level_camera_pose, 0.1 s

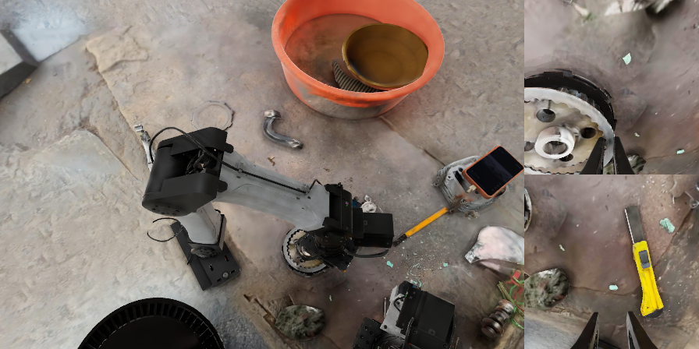R 207 678 -17, 8 99 14, 88 0 -48, 27. L 144 733 149, 13 99 -10, 80 -16 -58, 10. Camera 793, 0 90 43, 100 0 0
R552670246508599514588500452027 L536683287513599490580484442010

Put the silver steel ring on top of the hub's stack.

R552670246508599514588500452028 L537684287513599490580484442000
